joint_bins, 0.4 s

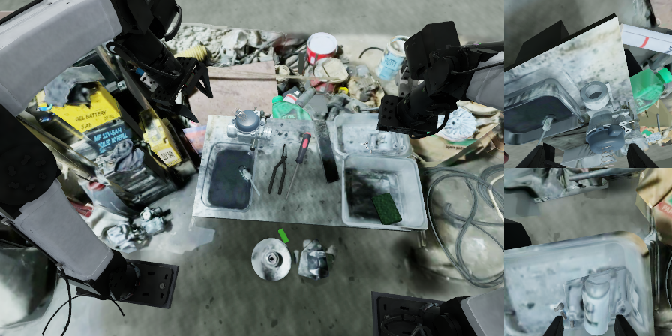R joints 12 108 78 -47 4 16, 391 -241 62, 24 -2 -97, -9 -100 -1, 40. L joints -9 113 100 -75 22 -78, 371 185 130, -2 -38 -93, 93 -35 12, 65. Camera 57 3 562, 38 11 -92, 12 -99 -7

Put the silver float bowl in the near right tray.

128 128 128 128 128 128 106 128 128 128 128 128 128 176
